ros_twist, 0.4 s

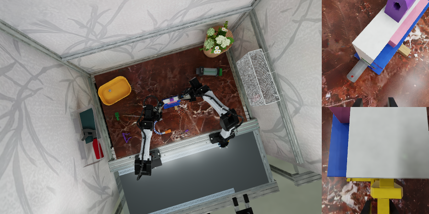R 369 -89 81, -3 56 -83, 100 0 -4, 19. L 329 113 138, 28 -54 -79, -79 -60 12, 27. Camera 285 116 1378, 5 -1 -100, -27 -96 0

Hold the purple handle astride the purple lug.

right_twist: {linear: {x: -0.004, y: -0.031, z: 0.043}, angular: {x: 0.00, y: -0.01, z: 0.01}}
right_gripper: {position: 0.035}
left_twist: {linear: {x: -0.046, y: 0.093, z: -0.030}, angular: {x: 0.06, y: 0.13, z: 0.27}}
left_gripper: {position: 0.028}
